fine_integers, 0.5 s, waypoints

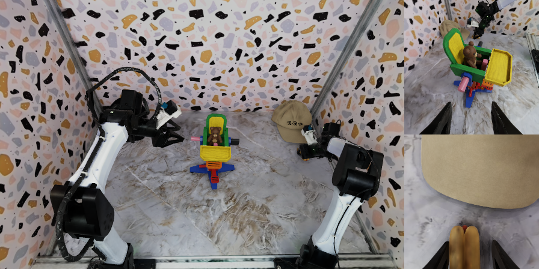R 486 -453 16, 51 6 -86, 17 -98 3, 48. L 358 129 294, 22 -85 -48, -96 -27 3, 47. Camera -139 70 867, 65 -3 -76, -2 -100 3
48552,-45343,1560,-30027,-2755,-8312,4801,35810,12868,29429,18159,-13526,10456,4729

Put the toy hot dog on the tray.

48988,-44703,1704,-29848,-2829,-8458,4856,35821,12876,29450,18163,-13518,10459,4778
